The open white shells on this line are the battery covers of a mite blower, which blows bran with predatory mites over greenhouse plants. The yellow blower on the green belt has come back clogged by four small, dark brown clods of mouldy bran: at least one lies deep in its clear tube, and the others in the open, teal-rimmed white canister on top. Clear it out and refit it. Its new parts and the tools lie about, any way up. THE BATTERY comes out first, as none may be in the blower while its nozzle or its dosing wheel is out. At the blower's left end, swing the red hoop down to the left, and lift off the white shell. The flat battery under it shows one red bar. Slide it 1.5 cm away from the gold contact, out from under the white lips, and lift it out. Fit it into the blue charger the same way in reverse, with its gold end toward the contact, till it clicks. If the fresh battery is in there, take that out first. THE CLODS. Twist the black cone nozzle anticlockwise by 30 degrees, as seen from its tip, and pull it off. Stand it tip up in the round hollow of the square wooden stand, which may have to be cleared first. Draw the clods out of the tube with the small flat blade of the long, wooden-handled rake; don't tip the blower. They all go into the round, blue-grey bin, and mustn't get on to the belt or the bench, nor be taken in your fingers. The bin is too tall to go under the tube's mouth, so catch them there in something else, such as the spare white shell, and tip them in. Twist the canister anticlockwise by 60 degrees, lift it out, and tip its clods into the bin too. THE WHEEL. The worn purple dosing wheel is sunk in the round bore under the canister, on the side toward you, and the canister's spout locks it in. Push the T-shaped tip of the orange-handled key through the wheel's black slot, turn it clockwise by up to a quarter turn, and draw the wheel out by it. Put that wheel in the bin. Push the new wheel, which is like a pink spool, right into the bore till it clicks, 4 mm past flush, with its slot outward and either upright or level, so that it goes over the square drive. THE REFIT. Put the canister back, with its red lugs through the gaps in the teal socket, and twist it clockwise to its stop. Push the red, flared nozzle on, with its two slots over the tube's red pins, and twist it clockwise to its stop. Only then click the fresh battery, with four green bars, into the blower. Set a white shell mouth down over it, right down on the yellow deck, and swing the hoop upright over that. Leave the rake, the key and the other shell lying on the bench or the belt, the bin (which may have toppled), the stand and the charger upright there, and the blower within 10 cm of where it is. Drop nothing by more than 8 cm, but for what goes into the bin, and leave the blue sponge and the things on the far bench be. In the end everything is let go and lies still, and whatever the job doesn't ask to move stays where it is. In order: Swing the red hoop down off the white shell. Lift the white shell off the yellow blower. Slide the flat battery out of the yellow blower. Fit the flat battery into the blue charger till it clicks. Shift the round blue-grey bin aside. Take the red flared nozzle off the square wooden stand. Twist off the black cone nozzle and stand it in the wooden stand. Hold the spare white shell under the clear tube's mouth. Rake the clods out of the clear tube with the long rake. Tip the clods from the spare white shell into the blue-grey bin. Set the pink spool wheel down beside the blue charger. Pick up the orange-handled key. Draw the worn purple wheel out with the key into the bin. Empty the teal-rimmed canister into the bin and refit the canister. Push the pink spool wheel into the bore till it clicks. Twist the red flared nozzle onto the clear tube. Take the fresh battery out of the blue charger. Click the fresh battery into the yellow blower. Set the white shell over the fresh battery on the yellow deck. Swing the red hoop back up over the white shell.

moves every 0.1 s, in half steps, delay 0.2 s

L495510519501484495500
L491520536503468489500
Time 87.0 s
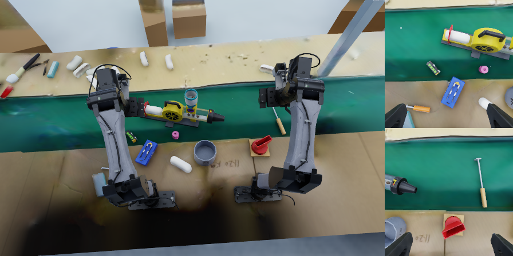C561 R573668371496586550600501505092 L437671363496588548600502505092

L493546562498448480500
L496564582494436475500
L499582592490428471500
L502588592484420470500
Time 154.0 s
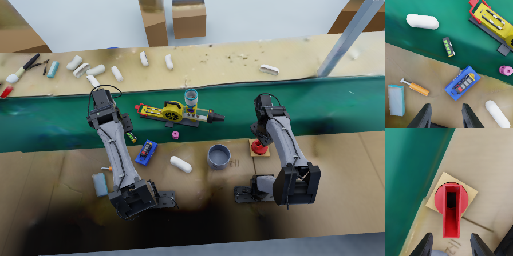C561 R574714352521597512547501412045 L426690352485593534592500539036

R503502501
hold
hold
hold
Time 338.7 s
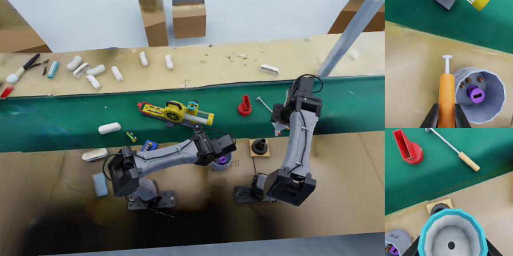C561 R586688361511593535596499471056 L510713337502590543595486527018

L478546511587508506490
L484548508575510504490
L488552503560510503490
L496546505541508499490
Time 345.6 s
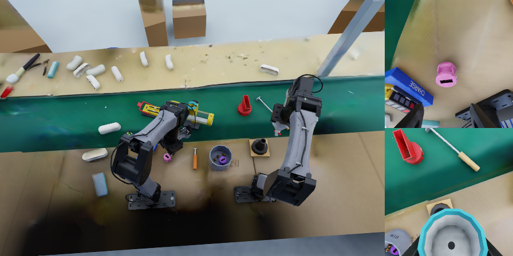C561 R586688361511593535596499471056 L469727342481597484564500423054

L490566495501502502500
L493546500
L496530505
L499518510509500499500
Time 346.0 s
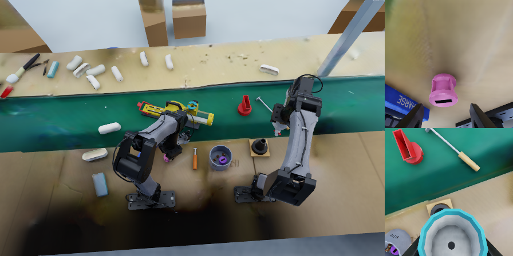C561 R586688361511593535596499471056 L467736340480596482564498423054

L500516507507500500500
L499514505507500500500
L498514504
L498510504
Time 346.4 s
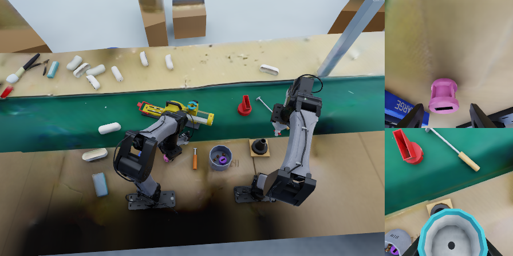C561 R586688361511593535596499471056 L467737340481596482564499423054

L500504507
L501500506
hold
hold
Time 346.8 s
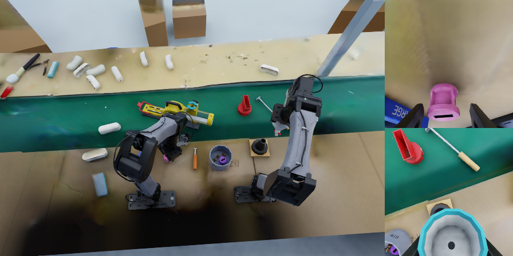C561 R586688361511593535596499471056 L467739340481597483564499423054

hold
hold
hold
hold
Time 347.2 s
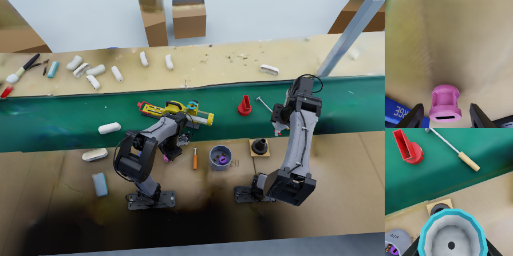C561 R586688361511593535596499471056 L467739341481597484564500423054

hold
hold
hold
hold
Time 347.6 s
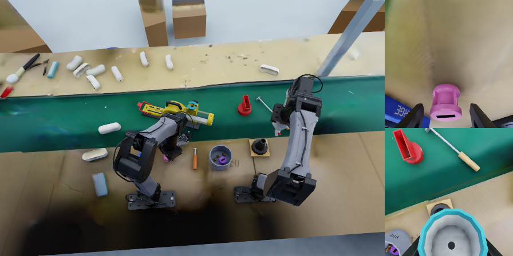C561 R586688361511593535596499471056 L467739341481597485564501423054

L499500498498500501460
L499500498498500501460
L499500498498500501466
L499500498498500501468
L499500498497500499468
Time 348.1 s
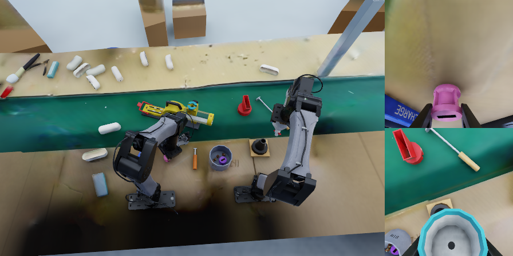C561 R586688361511593535596499471056 L467739341481597485564501423033

L499500498497500499468
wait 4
L497482490494500501490
L492464484490500503490
L499448494498500501490
L505440509506498499490
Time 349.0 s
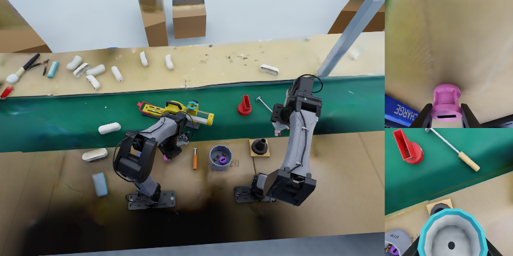C561 R586688361511593535596499471056 L467739340481597484564500423033

L518444534531492486490
L530450554551486476490
L544454576571480467490
L557460599586474460490
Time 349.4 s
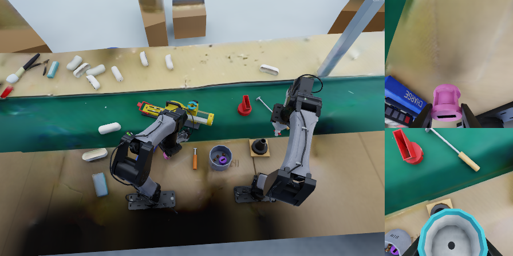C561 R586688361511593535596499471056 L468731342483598489565503424033

L568464613590474455490
L579458627595474452490
L585444633597474448490
L584430636601474446490
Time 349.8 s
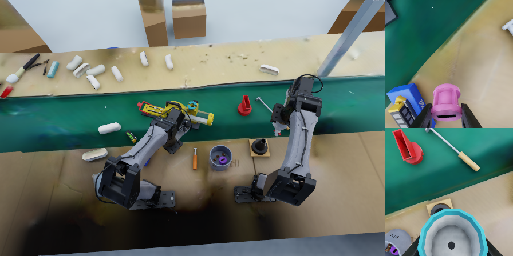C561 R586688361511593535596499471056 L473727351498597522574516435033

L579410632605472442490
L576394627608472440490
L570386617605472437490
L562382607602474436490
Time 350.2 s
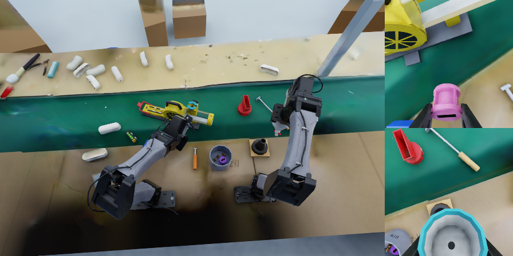C561 R586688361511593535596499471056 L481725363511582557584523451033

L552400590585480447490
L547424574568486457490
L540446567545490470490
L533458562528494481490
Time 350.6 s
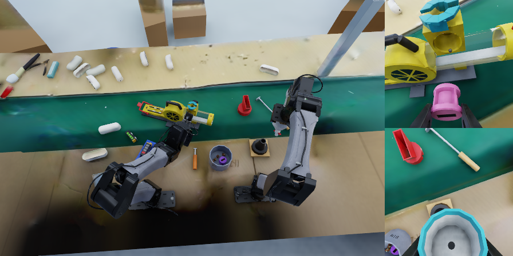C561 R586688361511593535596499471056 L488722373517556581592522466033

L525452550523496484490
L523440542524498481490
L524430539527498479490
L522432536525498480490
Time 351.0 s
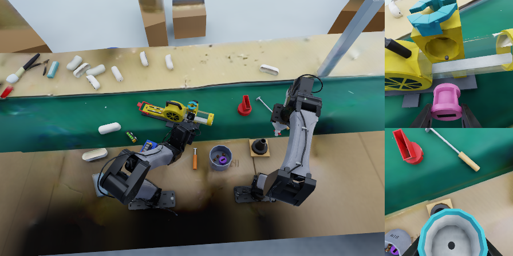C561 R586688361511593535596499471056 L490726377516554583592522468033

L521434534526498482490
L521436534526498482490
L519442531523498484490
L514454524520498486490
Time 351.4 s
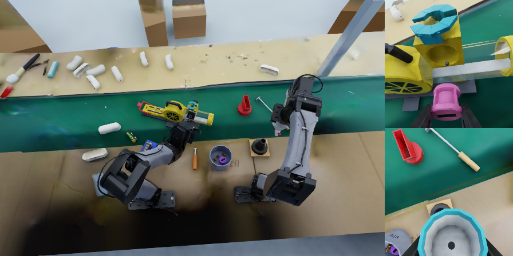C561 R586688361511593535596499471056 L491724378517551584593521469033

L509464518514498489490
L504476511509498492490
L501486506507498496490
L500492504
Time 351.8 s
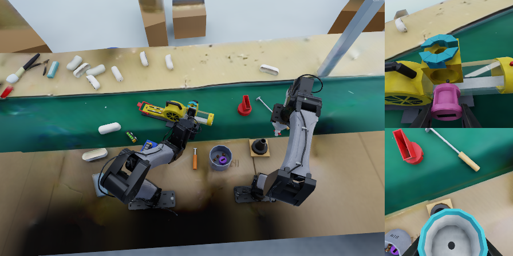C561 R586688361511593535596499471056 L493718381519544588594518470033

hold
hold
L499504498
L499504498
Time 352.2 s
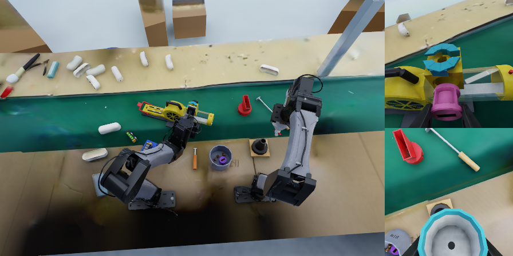C561 R586688361511593535596499471056 L493717382519541589594517472033

L499504498
L501504497
L499504498
L499504498
L499504498
L499504498
L499504498
L499504498
L501504497
L501508502498502501490
L500510504497504502490
L500508504
L502502503
L508498502
L508498502
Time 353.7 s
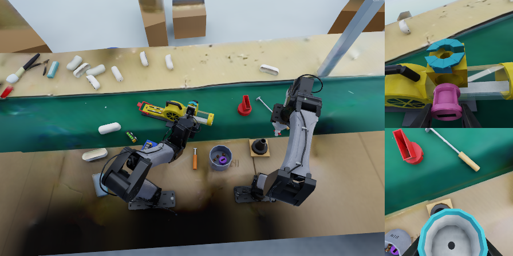C561 R586688361511593535596499471056 L492718383517543589595518473033

L508496502
L508494502
L507494500
L505494501
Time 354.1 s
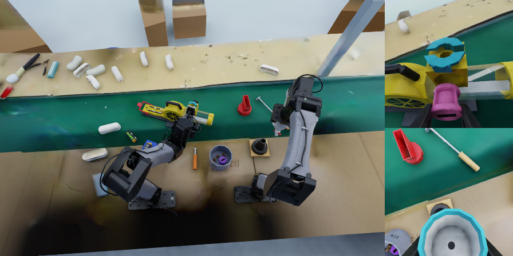C561 R586688361511593535596499471056 L492719383518543588595518472033

L504494502
L504494502
L501494502
hold
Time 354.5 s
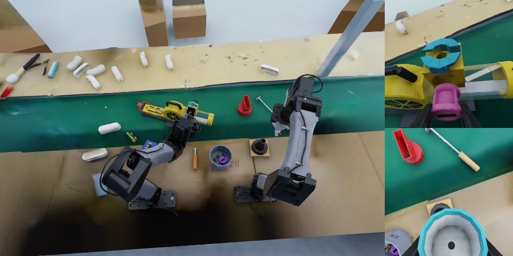C561 R586688361511593535596499471056 L493719383519543588594518471033

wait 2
L502498503
L502498508
L505496509
L502498508502500499490
L503498505
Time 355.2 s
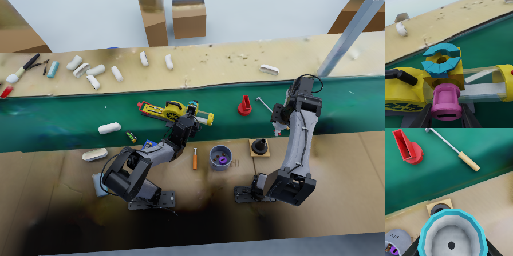C561 R586688361511593535596499471056 L493717383520542588594517471033

L502496503
L505494504502500499490
L505494504504500500490
L503498505510502497490
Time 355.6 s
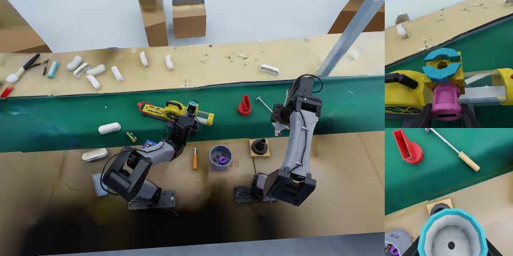C561 R586688361511593535596499471056 L494716384520542589594517471033

L503498505516502495490
L503498505519502493490
L502498503523504491490
L501498502524504490490
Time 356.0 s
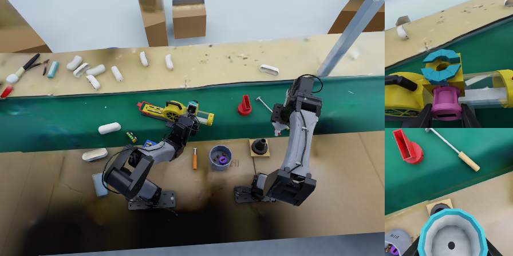C561 R586688361511593535596499471056 L494717385520539590594518471033

L501500502525504492490
L501500502521504492490
L501502502517504494490
L501504502511504496490
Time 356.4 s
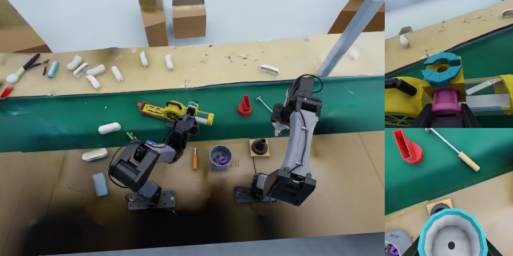C561 R586688361511593535596499471056 L494717386522531593594518472033

L502504503508502498490
L502504503
L503504505
L502502508
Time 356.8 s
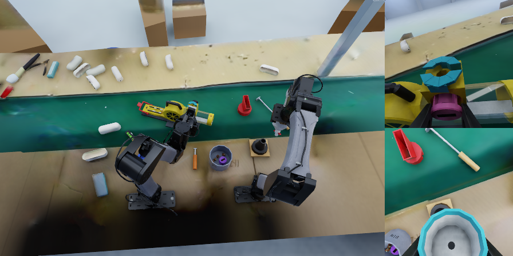C561 R586688361511593535596499471056 L495717388524524594594517472033

L504502511
L503502510
L503502505
L500500500
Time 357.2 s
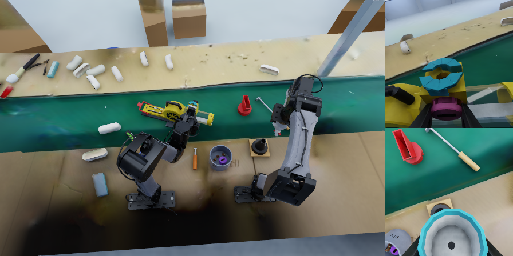C561 R586688361511593535596499471056 L495718389524523594594518472033

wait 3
L500500500500500500518
L500500500500500500518
L500500500500500500516
hold
hold
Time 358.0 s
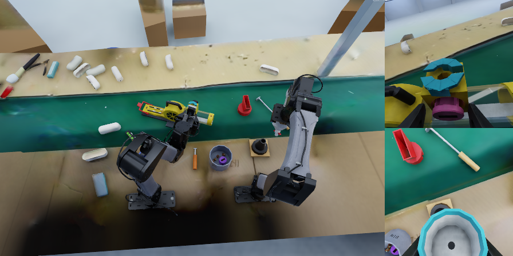C561 R586688361511593535596499471056 L495717389523523594594518472049

hold
L497502490
L493502481
L491504470
L488504461
L490502468
L494498478
L500500484
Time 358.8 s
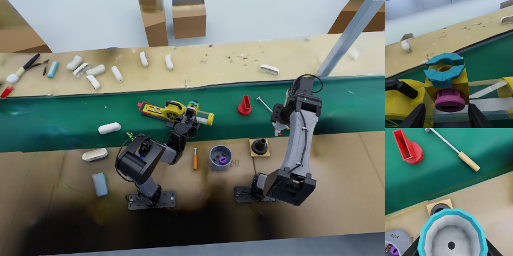C561 R586688361511593535596499471056 L493718387523524594594518472050

L500502484
L500502484
L498502485
L498500489
L497500495
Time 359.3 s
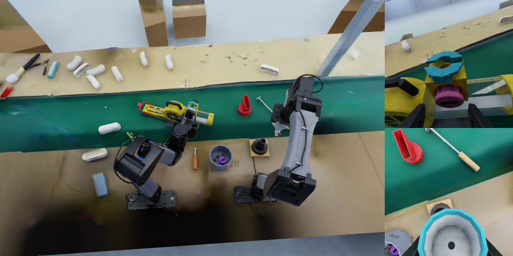C561 R586688361511593535596499471056 L493718386524524594594518472050

hold
hold
hold
hold
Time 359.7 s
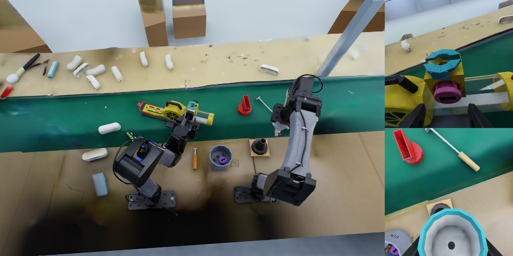C561 R586688361511593535596499471056 L493718384524524594594518471050

hold
hold
L500504500500500500477
L501506502500500500477
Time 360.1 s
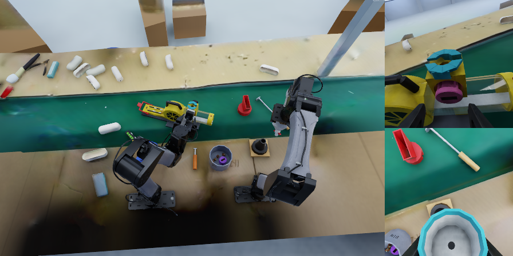C561 R586688361511593535596499471056 L493718385524523594594518472050

L502510503500500500468
L502514503498500501479
L502518503497500502491
L501520502
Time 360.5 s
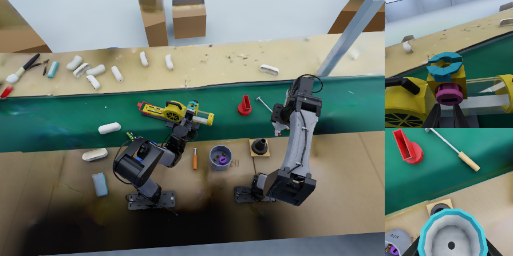C561 R586688361511593535596499471056 L493717385524521595594517472009

L503516505
L502514508
L504514511
L507512515
L507508519
L508504521
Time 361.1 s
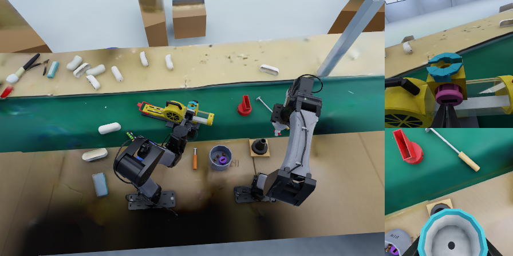C561 R586688361511593535596499471056 L493717385524521595595517472003

L508506525
L508514525495500503500
L509518527493500504500
L509518527493502504500
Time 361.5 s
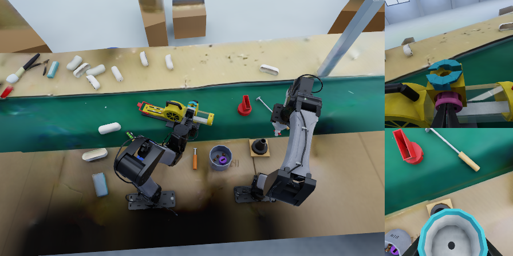C561 R586688361511593535596499471056 L494715386524519595595517473003

L508512528
L508512528
L504516526495500503500
L503516524495500503500
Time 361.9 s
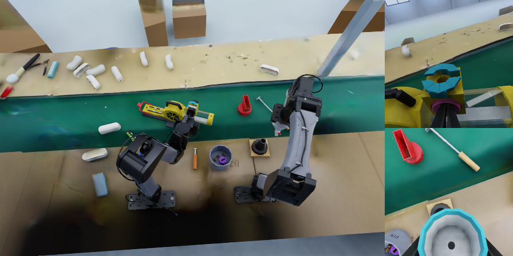C561 R586688361511593535596499471056 L495715388524520595595517473003

L500514519495500503500
L500510519
L499510517
L501508513
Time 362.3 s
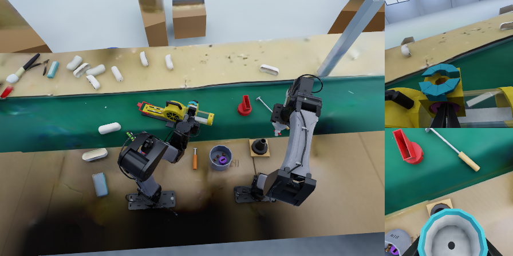C561 R586688361511593535596499471056 L496716389524520595595517473003

L502508511
L500500500500500500500
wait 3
L491504485498498501500
L486510469496498500500
L485532448484498500500
L486554429471498501500
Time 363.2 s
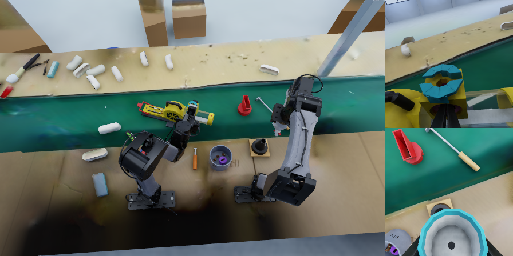C561 R586688361511593535596499471056 L496716390524521595595517473003

L514580426449500500500
L539604425430504500500
L559598439429506498500
L565576454435506497500
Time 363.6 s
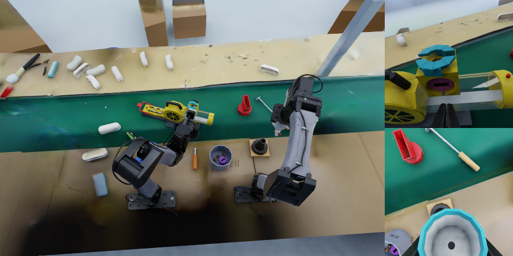C561 R586688361511593535596499471056 L497721383525532591594512470003

L556546480456506496500
L545536501471506499500
L524532509483504503500
L514520512490504503500
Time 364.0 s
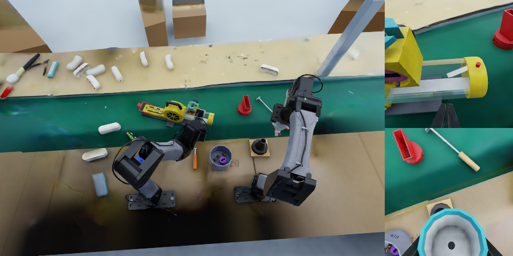C561 R586688361511593535596499471056 L507726381530550581594501465003

L510508513494502501500
L511506519496502500500
L512502528497502499500
L510502532499502498500
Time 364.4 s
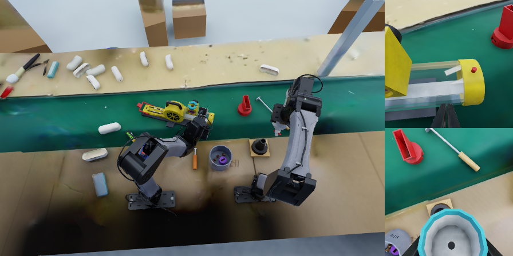C561 R586688361511593535596499471056 L510728383531553579593500464003

L500500500500500500500
L500500500
L495506491
L497506488
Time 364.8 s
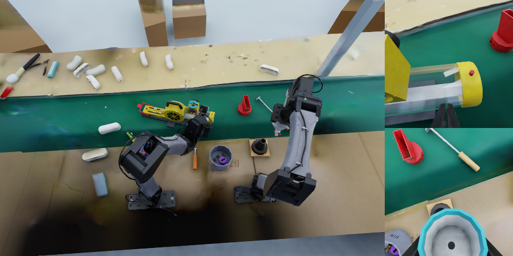C561 R586688361511593535596499471056 L511727384531552579593499464003

L496514486498500501500
L495520484497500502500
L496528481495502503500
L495536480493502504500
L494536483493502504500
L495534484493500504500
L496530489493500504500
L496528493493500504500
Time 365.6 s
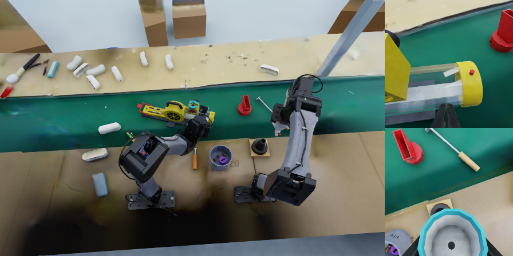C561 R586688361511593535596499471056 L511727384531552579593499464003

L498524497495500503500
L497522499495500503500
L499520505
L500518512
L501516518497500502500
L502514522498498501500
L500514523
L500500500500500500500
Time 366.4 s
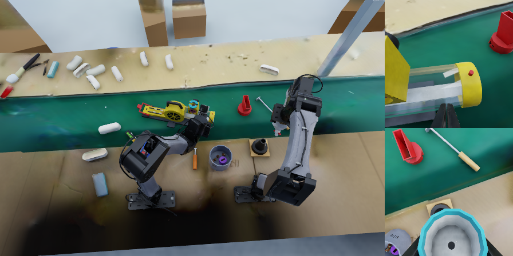C561 R586688361511593535596499471056 L512726385532552579593499463003

L500500500
hold
hold
L493502488
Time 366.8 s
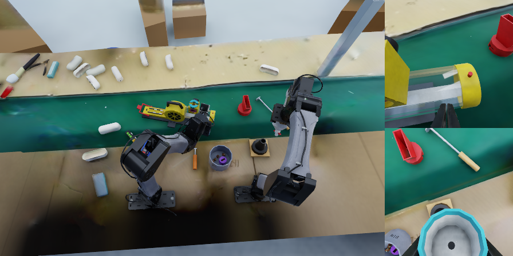C561 R586688361511593535596499471056 L512726386532551580593498463003

L488500477497498502500
L483500464
L479500450493498504500
R484494516508494502490 L470502439488498507500
R467488531518488503490 L469506430483498510500
R435480555529476506490 L443508420472492515500
R408474572540468509490 L415514413459486518500
